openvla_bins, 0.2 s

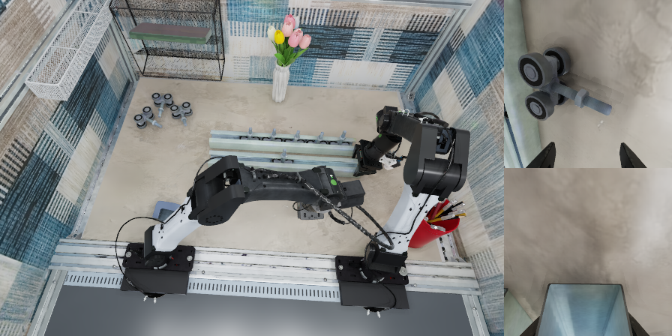R 357 -3 997, -27 48 83, -6 85 -52, 55. L 155 99 872, -6 11 99, 4 99 -11, 50. Camera 877, 2 -51 -86

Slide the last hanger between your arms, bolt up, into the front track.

128 128 128 128 128 128 126 129 123 129 128 136 205 141
